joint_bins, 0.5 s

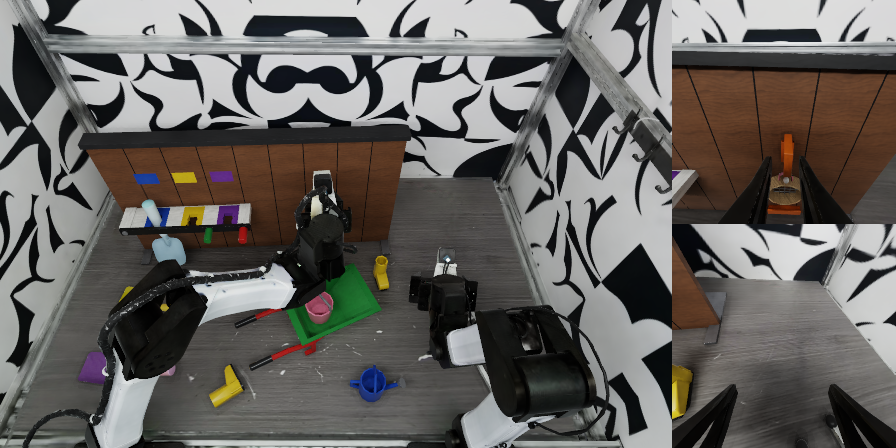R joints 6 91 18 44 17 1, 365 -317 66, 87 -21 -46, -17 -98 12, 95. L joints -52 121 84 39 -55 -1, 457 -43 256, 100 8 1, 8 -100 4, 30. Camera -127 -58 870, 63 -2 -78, 0 -100 2

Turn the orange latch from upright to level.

128 128 128 128 128 128 255 130 132 133 129 129 130 79
